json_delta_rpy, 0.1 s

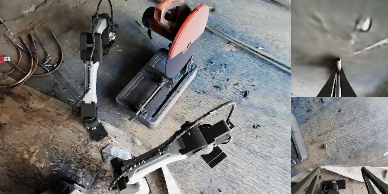R 276 -263 303, 47 -2 -88, -1 -100 2, 93. L 290 577 14, -7 -2 -100, 52 -85 -2, 10. Camera -89 -385 1169, 29 42 -86, 82 -57 0

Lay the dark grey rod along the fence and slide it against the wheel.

{"right": {"position": {"x": -1.4, "y": 13.3, "z": 6.1}, "rotation": {"roll": 0.3, "pitch": -1.8, "yaw": 0.7}}, "left": {"position": {"x": -2.6, "y": -3.4, "z": 8.5}, "rotation": {"roll": 0.1, "pitch": -0.1, "yaw": 0.1}, "grip": 0.00}}
